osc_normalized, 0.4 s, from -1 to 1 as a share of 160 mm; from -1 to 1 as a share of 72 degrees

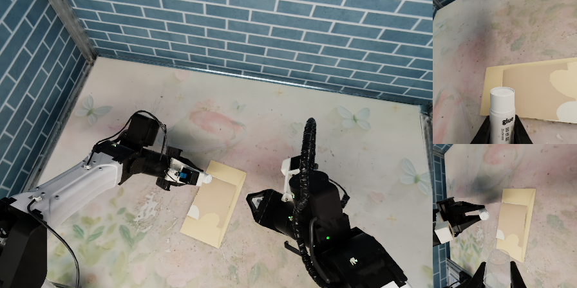R 306 -48 184, 38 56 -74, -3 -79 -61, 24. L 367 100 81, 12 -79 -61, -94 12 -33, 24. Camera 159 6 763, 41 8 -91, 19 -98 0

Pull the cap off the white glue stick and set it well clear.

[0.012, -0.270, -0.138, -0.128, 0.079, 0.016, 0.75, -0.052, -0.102, 0.130, -0.070, -0.013, -0.048, 0.73]
